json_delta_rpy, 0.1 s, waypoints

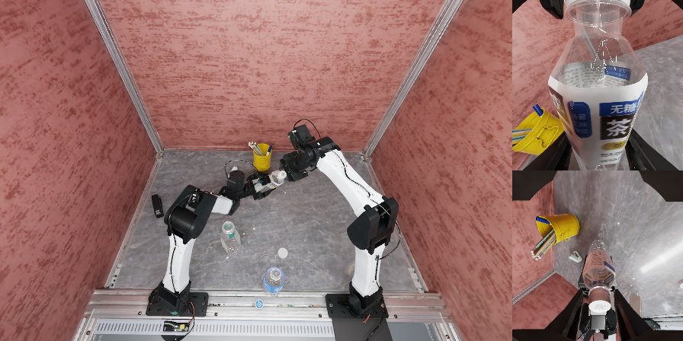R 416 -67 218, 33 32 -89, -80 -40 -44, 40. L 450 -19 110, 49 -85 -19, -82 -37 -45, 60. Camera -118 51 875, 64 -1 -77, 1 -100 2

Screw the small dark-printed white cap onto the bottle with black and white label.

{"right": {"position": {"x": -6.1, "y": 0.5, "z": 14.9}, "rotation": {"roll": 1.5, "pitch": 0.4, "yaw": 0.7}}, "left": {"position": {"x": 2.7, "y": 1.5, "z": 0.8}, "rotation": {"roll": -0.4, "pitch": -0.1, "yaw": 0.8}, "grip": 0.22}}
